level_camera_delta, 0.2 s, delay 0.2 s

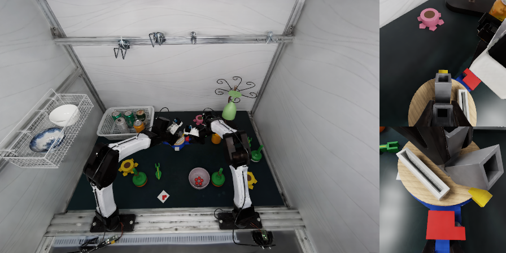R 6 812 570, -71 70 0, 0 0 100, 12. L -77 756 569, 50 68 54, 72 2 -69, 20. Camera 882, 0 76 65, 100 0 0

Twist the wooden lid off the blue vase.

R502500500500501500488 L502476500503500495480
